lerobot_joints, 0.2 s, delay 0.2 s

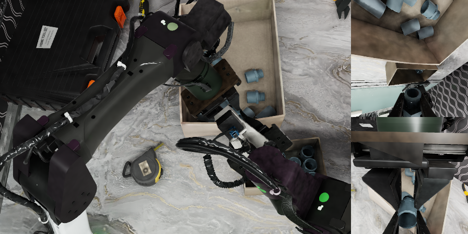R joints 63 79 37 16 33 -6, 255 -3 174, 82 43 -37, 55 -77 33, 23. L joints -35 111 100 -71 29 -67, 280 11 167, -18 -46 -87, 53 -79 31, 23. Camera -1 -5 868, 35 16 -92, 6 -99 -15
{"right_j1.pos": 63.3, "right_j2.pos": 78.6, "right_j3.pos": 37.0, "right_j4.pos": 15.6, "right_j5.pos": 32.9, "right_j6.pos": -6.0, "right_grip.pos": 24, "left_j1.pos": -34.8, "left_j2.pos": 111.1, "left_j3.pos": 99.6, "left_j4.pos": -70.8, "left_j5.pos": 29.0, "left_j6.pos": -66.8, "left_grip.pos": 24}

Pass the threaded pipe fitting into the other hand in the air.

{"right_j1.pos": 63.3, "right_j2.pos": 78.6, "right_j3.pos": 37.0, "right_j4.pos": 15.6, "right_j5.pos": 32.9, "right_j6.pos": -6.0, "right_grip.pos": 13, "left_j1.pos": -34.8, "left_j2.pos": 111.1, "left_j3.pos": 99.6, "left_j4.pos": -70.8, "left_j5.pos": 29.0, "left_j6.pos": -66.8, "left_grip.pos": 52}
